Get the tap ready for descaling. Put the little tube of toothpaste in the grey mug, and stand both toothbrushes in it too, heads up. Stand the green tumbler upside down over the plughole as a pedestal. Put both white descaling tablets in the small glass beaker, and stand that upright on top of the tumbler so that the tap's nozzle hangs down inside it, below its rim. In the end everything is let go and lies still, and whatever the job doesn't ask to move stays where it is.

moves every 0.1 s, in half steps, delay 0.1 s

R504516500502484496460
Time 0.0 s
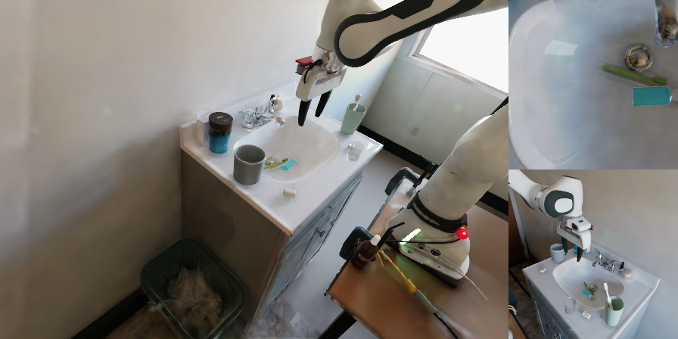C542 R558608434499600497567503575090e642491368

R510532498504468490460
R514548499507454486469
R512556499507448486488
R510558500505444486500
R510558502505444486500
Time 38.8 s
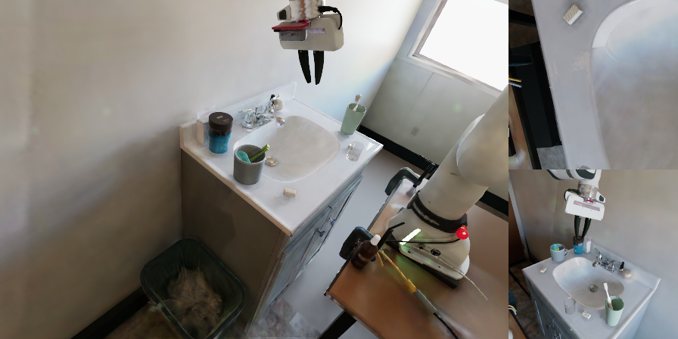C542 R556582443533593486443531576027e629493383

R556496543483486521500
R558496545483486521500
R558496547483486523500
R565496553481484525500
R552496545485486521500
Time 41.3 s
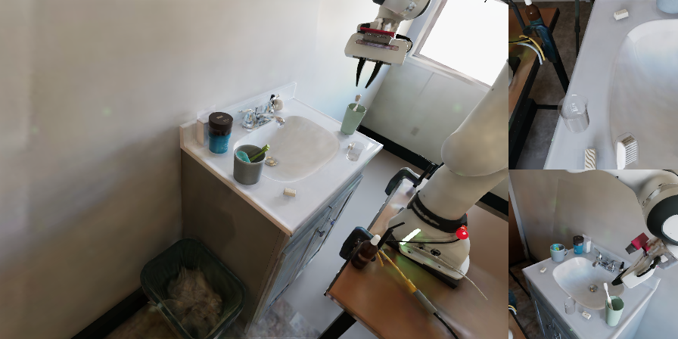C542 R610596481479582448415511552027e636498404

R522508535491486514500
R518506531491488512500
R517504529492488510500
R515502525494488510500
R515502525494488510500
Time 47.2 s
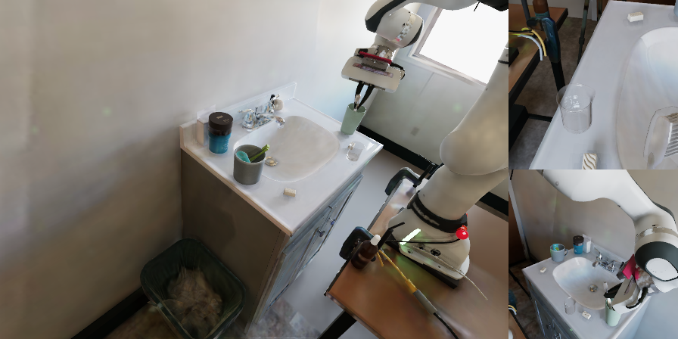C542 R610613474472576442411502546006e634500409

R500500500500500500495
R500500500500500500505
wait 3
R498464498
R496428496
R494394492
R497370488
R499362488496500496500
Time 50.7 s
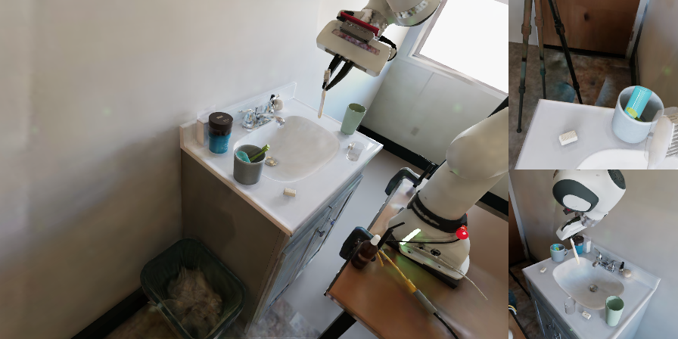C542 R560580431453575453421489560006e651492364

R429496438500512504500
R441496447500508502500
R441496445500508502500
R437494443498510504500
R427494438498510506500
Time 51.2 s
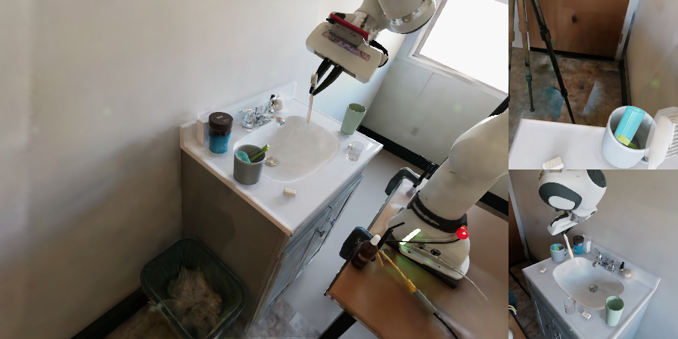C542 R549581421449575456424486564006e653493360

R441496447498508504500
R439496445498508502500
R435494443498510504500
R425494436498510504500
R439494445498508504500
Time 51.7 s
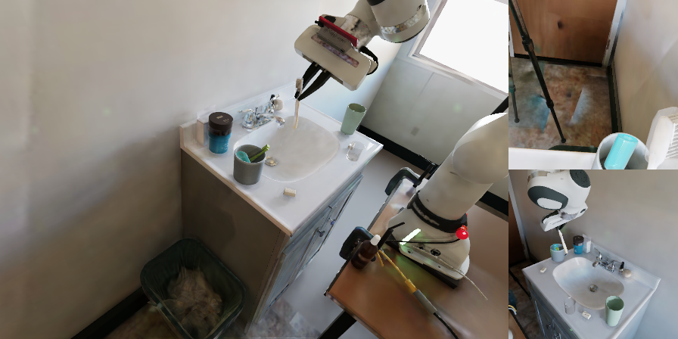C542 R538581412445573460428483568006e654493358

R437494443498508504500
R433492443498508504500
R427492438498508504500
R437494443496506504500
R440496449496506502500
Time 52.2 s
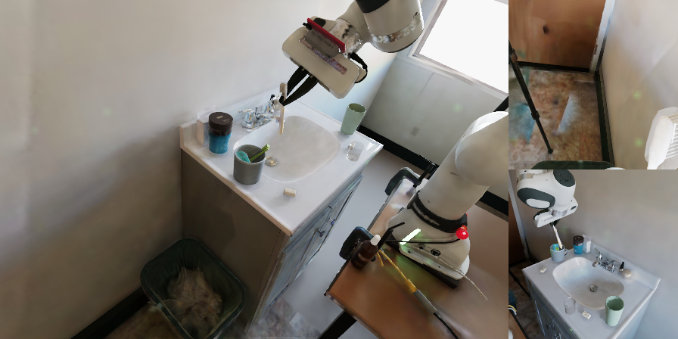C542 R528581403441572463432480570006e654493357

R444498457496506502500
R446500461496504502500
R450500463494504502500
R454498468494502502500
R455496474494502500500
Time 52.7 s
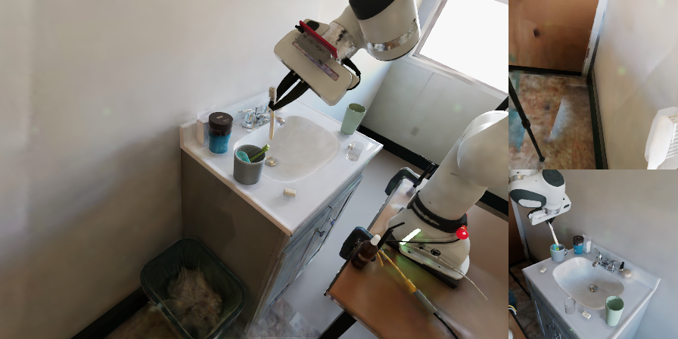C542 R521581395438571466435478572006e653493357

R457496476494502500500
R457494478494502502500
R455492478494502502500
R455492478494500502500
R459490480
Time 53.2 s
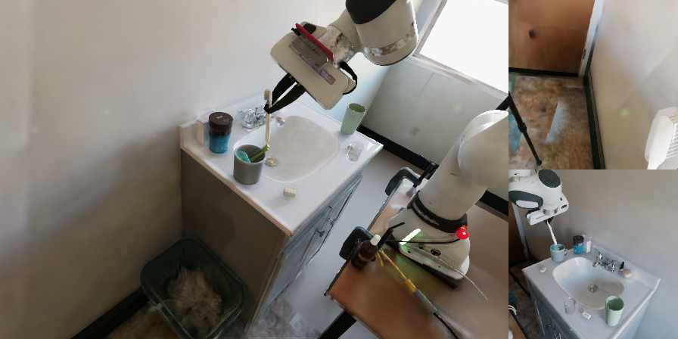C542 R518582393437570467436477574006e653493358

R463490482494500500500
R467490486494500500500
R469490486494500500500
R469490488494500500500
R469490488494500500500
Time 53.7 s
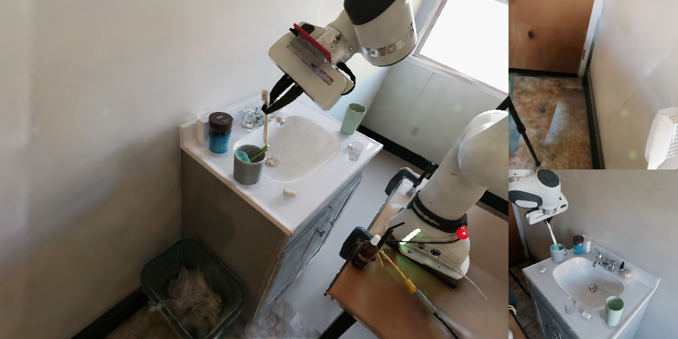C542 R517581392437570467436477574006e652493358

R472494491
R480498495
R490500500
hold
hold
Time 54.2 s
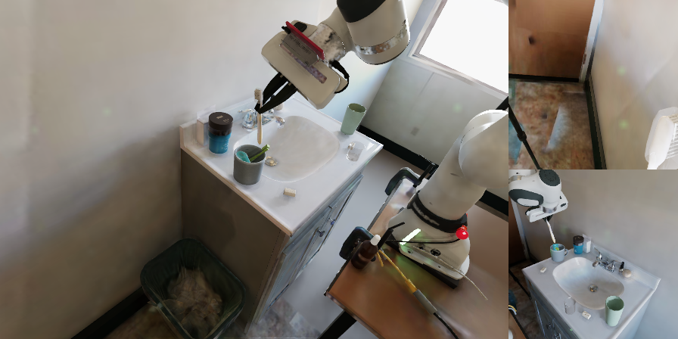C542 R513581390437569465436479574006e649492361

R506498502
R506498500
R506498498
R506498498
R506498498
R506498498
R506498498
R506498498
R506500498
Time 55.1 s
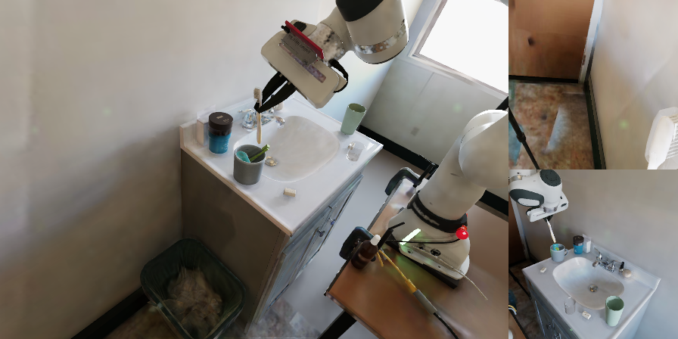C542 R513580390437569465437480574006e649492361

R506502498
R506504498
R506504498
R504504498
hold
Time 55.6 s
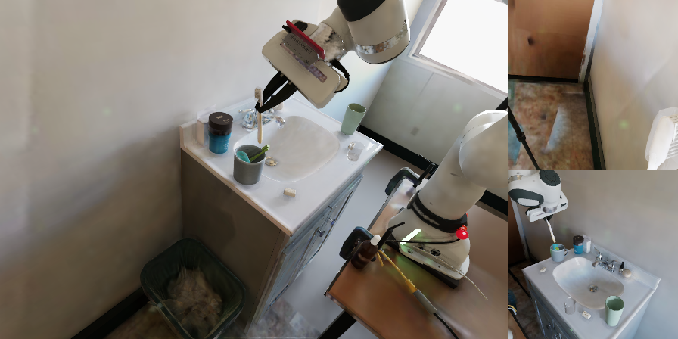C542 R513580390437569465437479574006e649492361

hold
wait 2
R500522502502508504500
R500546502504516506500
R500572502504516506500
R500590500504510504500
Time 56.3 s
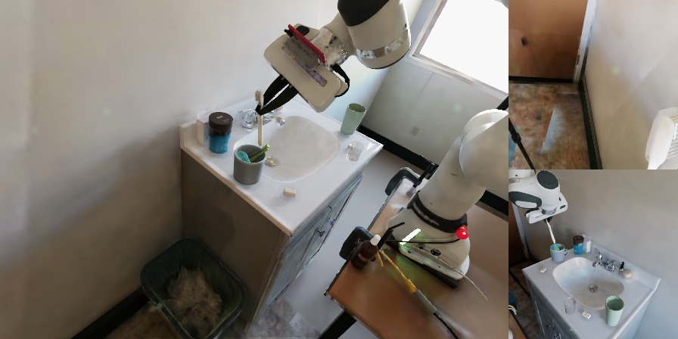C542 R514583390434568468440478577006e649492361

R496598502
R490594505
R486576507
R486566507
R484554505
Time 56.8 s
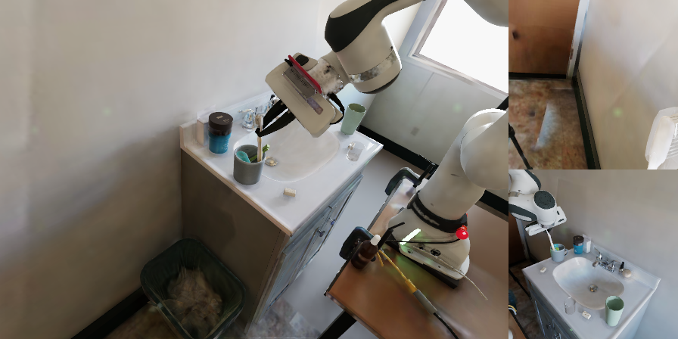C542 R516597390433568470442477579006e644492365

R482546505
R482540505
R480534505
R480530505
R478528505
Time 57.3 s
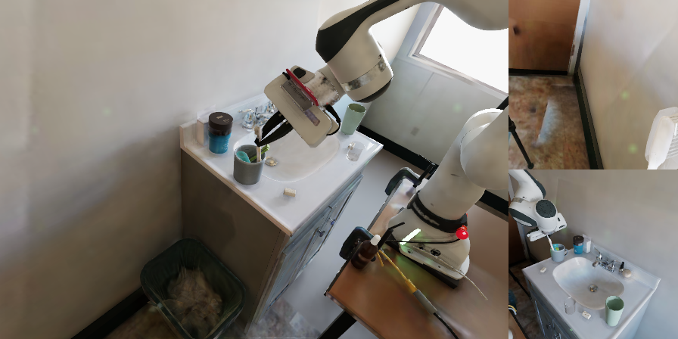C542 R516604390433568470442477578006e639491368

R478526503
R478528505
R478524505
R478520505502502500519
R480514505502502500519
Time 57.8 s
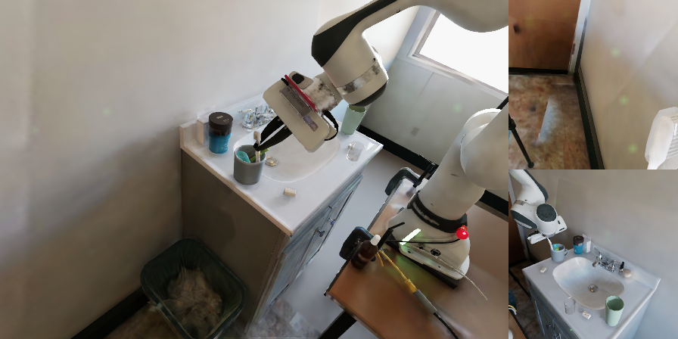C542 R516608390433568470442477578009e636491369

R480510505502502502512
R480508505
R480508505
R482508505
R486506503
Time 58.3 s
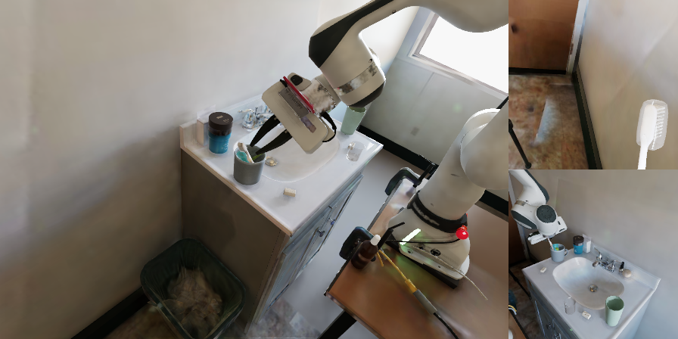C542 R515609390432567471443477579023e635492370

R492504504
R498502504
hold
R504496502
R504496502
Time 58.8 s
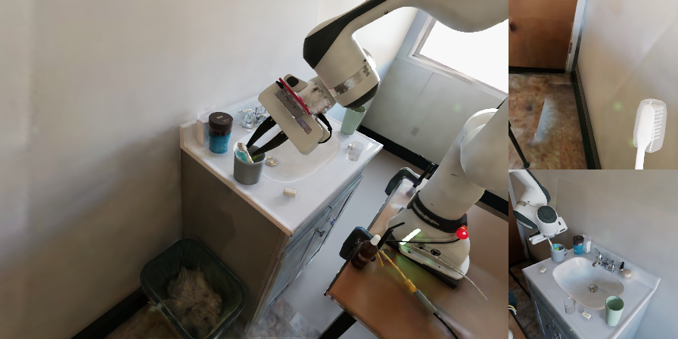C542 R513610390432568471443476579023e632492372

R504496502
R504496502
R504496500
R502496500
R502496498
R502496498
R502496498
R502496498
R504498498
R504500498
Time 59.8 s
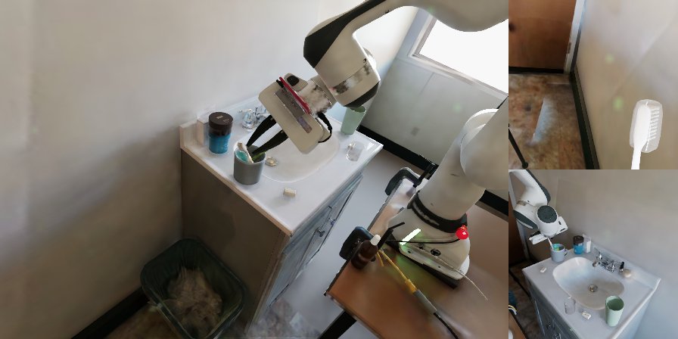C542 R513609391432567471443476579023e633492371

R504502498
R504502498
R504502498
R522474505
R539444514
R557414521498500500540
R569394525498500500540
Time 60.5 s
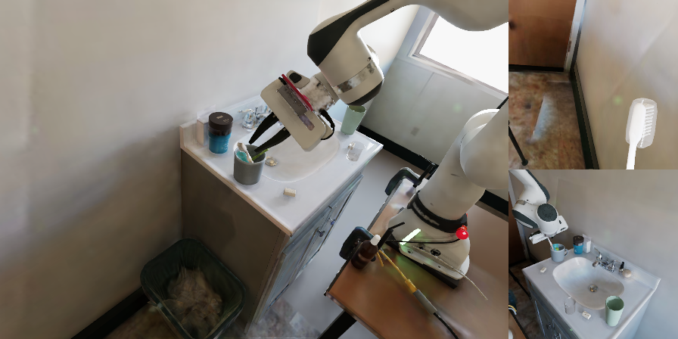C542 R515607392432568472443475578030e636492369

R580412536494500502540
R586440544492502504534
R590468551490502503522
R566488535490500502508
R562494537488498501500
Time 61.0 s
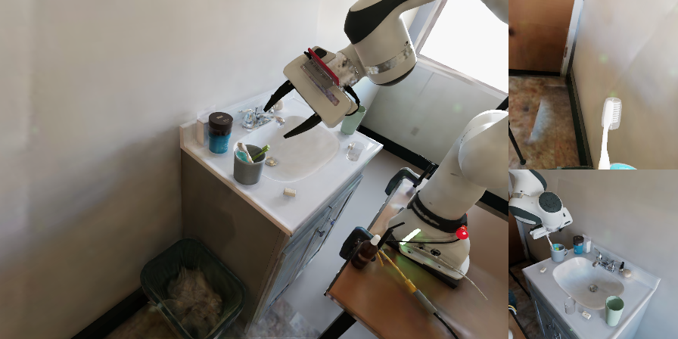C542 R528594401430566472444475579089e653493360

R562496541490496503500
R570496552490496505500
R554496541492496506500
R556496543492496506500
R560496543492496506500
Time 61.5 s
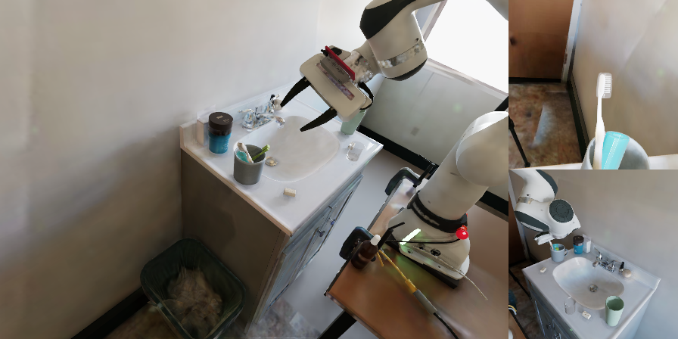C542 R539594411429563469445478581089e657494358

R568496551492496506500
R554496541494496506500
R556496543492496506500
R560496545492496506500
R569498556492496506500
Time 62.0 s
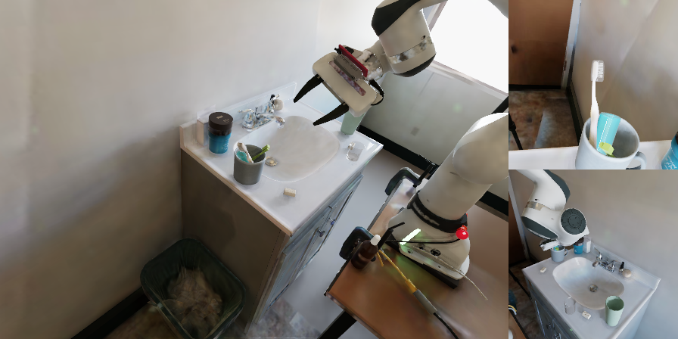C542 R549593419427559467446479581089e658494359

R554498547492496506500
R554498551492496506500
R553500555492494506500
R561502567490494505500
R547504558492494504500
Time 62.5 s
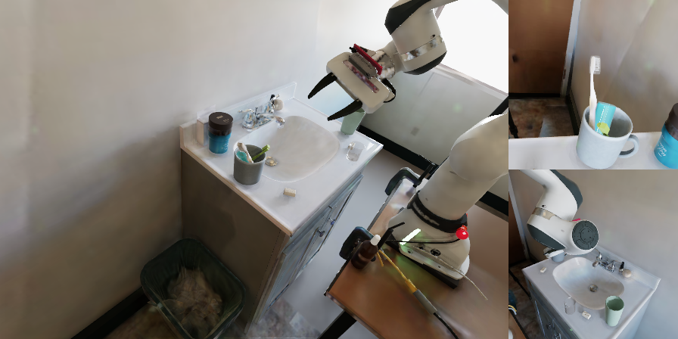C542 R560592427424555465447479582089e658494360

R551506563492494504500
R555508565490494502500
R564506573490494503500
R553508561492494502500
R557510565490494502500
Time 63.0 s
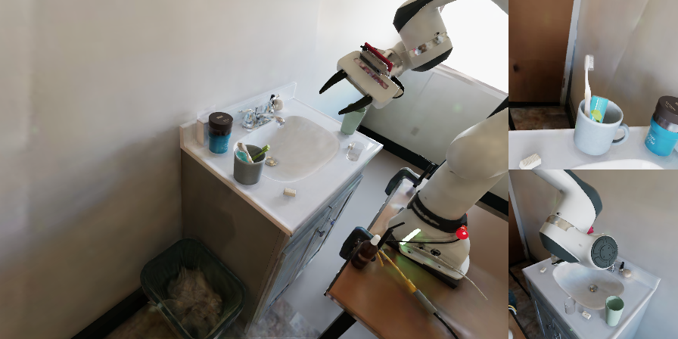C542 R570591437422550463448481583089e656492366

R559510565490494502500
R568510573490492503500
R557512563492494502500
R561514565490494502500
R565514567490492502500
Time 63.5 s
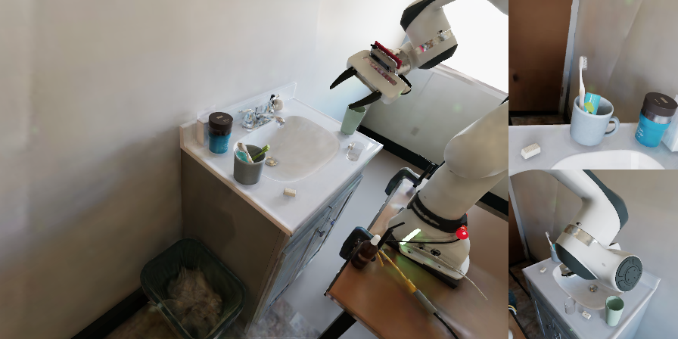C542 R580591446420545461449482584089e652492375

R572514574490492502500
R561514563492492500500
R565518565490492500500
R567518565490492500500
R576516574490492500500
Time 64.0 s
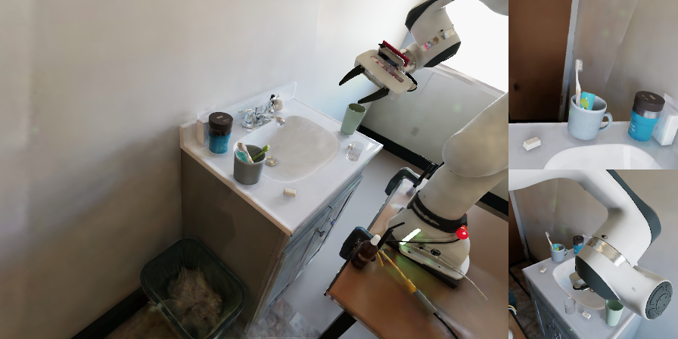C542 R590590455418540459449483584089e648492386

R563518561492492500500
R567520563490492500500
R571520566490492500500
R579518572488492499500
R565518561490492500500
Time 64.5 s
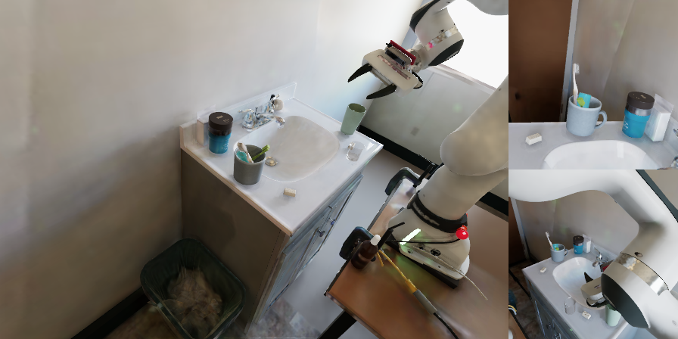C542 R600590465417536457449485585089e644495398

R567524563490492500500
R569530566490492502500
R576532574488492503500
R561530561490492502500
R559544563488492503500
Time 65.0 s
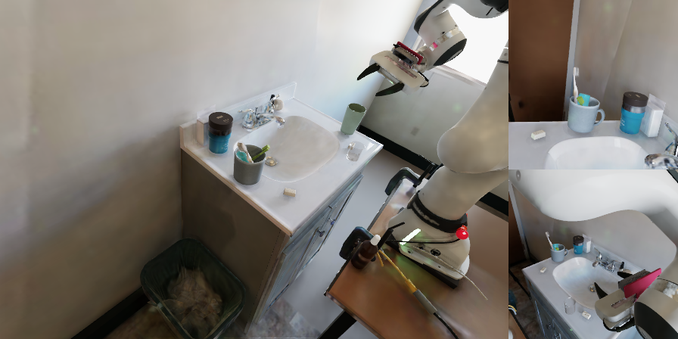C542 R612591475417531454449487585089e642502412

R557556563486492505500
R561564567484492507500
R547558554486492505500
R544572550484492507500
R540580546484490509500
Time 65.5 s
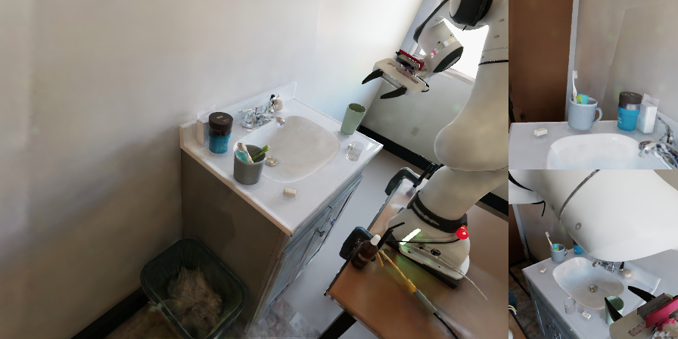C542 R621598483416524452449490585089e643513427

R542590546481490511500
R534576538486490507500
R532584536484492509500
R530588534484490509500
R530592534483490511500
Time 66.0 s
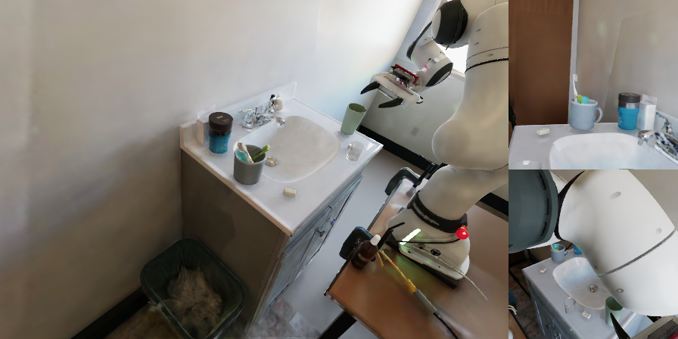C542 R626609488415515450449494585089e647527440

R527582527486490507500
R525578525486492507500
R523568521486492505500
R519560521488490505500
R517554519488490503500
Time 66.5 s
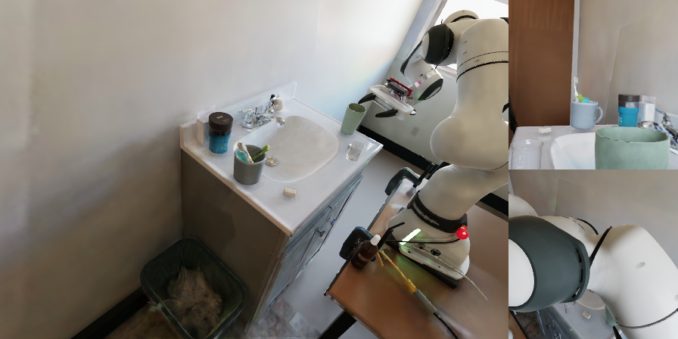C542 R630621492415507448448495585089e652541447

R515548517488492501500
R513542515488492501500
R511538513488492499500
R511536511488494499500
R509536510488494499500
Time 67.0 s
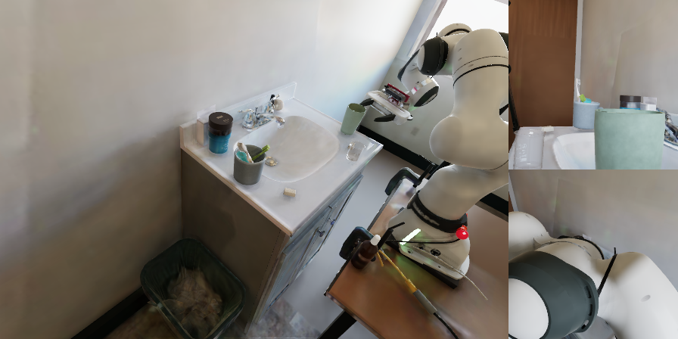C542 R632626494415503447447496585089e655549450

R510536508488494499500
R508532506490494500500
R506526504490494498500
R504522504490494498500
R502518504492494498500
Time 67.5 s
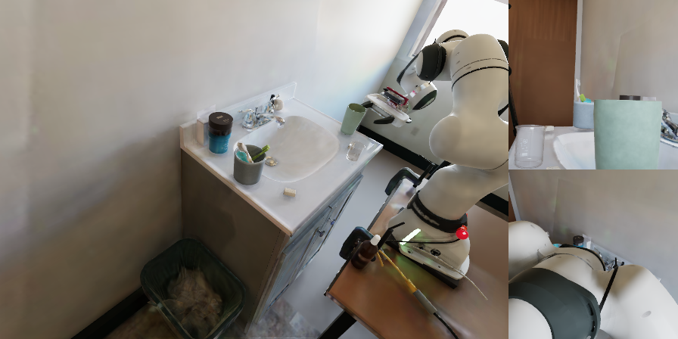C542 R633629494415501447447496585089e657554451

R502516504492494498500
R502516502492494498500
R502516502492494498500
R502514502496496498500
R502508502
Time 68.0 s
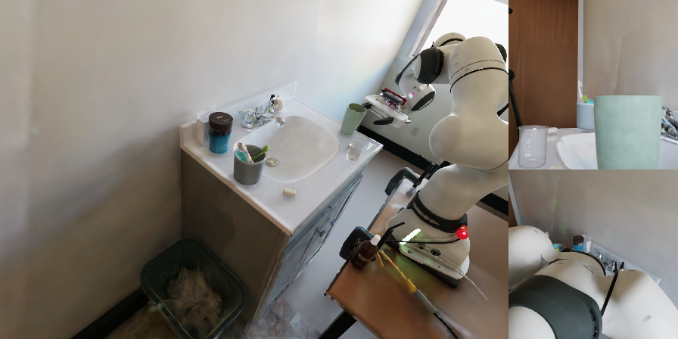C542 R633630495416500445445499584089e657556451

hold
R502496502
R502494502
R500494500
R498496498
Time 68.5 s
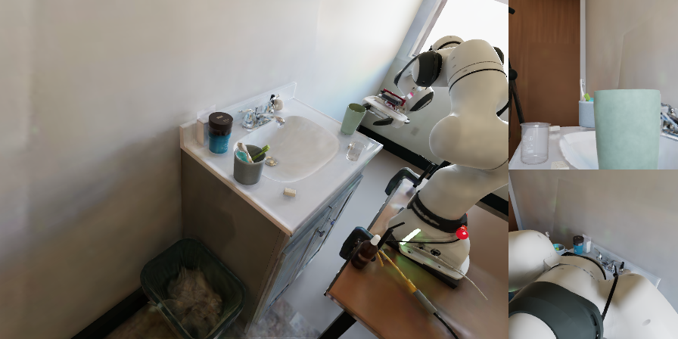C542 R633631495417500444444500583089e657558451

R498498498
R498498498
R498498498
R498498498
R498498498
R473502481
R448508465
R444510463
R434516459
R436516457
